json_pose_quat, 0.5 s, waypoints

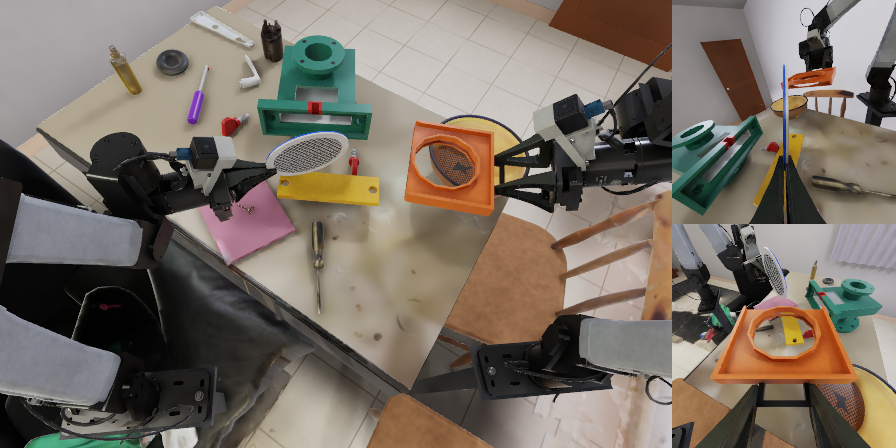R 249 -233 205, 26 84 -47, 96 -28 2, 52. L 293 105 175, 25 -97 -2, -94 -23 -24, 4. Camera -26 46 605, 46 -7 -89, -8 -100 4
{"right": {"position": [0.249, -0.233, 0.205], "rotation": [0.301, -0.682, -0.519, -0.419], "gripper": 0.052}, "left": {"position": [0.293, 0.105, 0.175], "rotation": [0.361, 0.508, -0.502, 0.600], "gripper": 0.004}}

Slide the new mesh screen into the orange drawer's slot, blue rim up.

{"right": {"position": [0.245, -0.228, 0.203], "rotation": [0.312, -0.675, -0.520, -0.420], "gripper": 0.012}, "left": {"position": [0.297, 0.094, 0.193], "rotation": [-0.037, 0.130, -0.693, 0.708], "gripper": 0.000}}
